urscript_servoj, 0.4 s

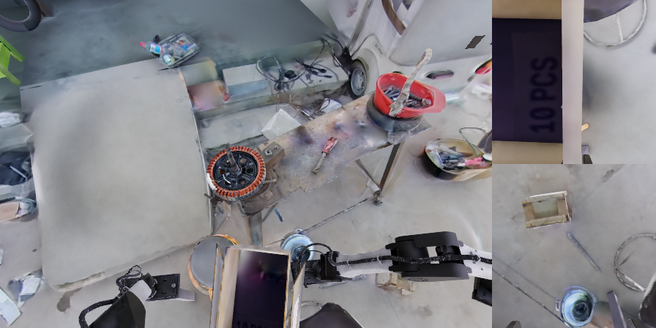R joints -103 114 101 -62 0 20, -102 -742 692, -6 -25 -97, -84 54 -9, 65. L joints -140 111 79 -49 -29 -34, -248 -1 632, 20 -46 -87, -94 17 -31, 6. Camera -96 -50 1529, 52 -3 -86, -9 -100 -2
servoj([-1.7998, 1.9956, 1.7695, -1.0834, 0.0013, 0.3514]) # right
rq_move(78) # right
servoj([-2.4463, 1.9442, 1.3867, -0.8568, -0.5000, -0.5852]) # left
rq_move(239) # left

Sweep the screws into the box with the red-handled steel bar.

rq_move(75) # right
servoj([-2.4420, 2.0383, 1.2925, -0.8912, -0.4798, -0.6847]) # left
rq_move(255) # left
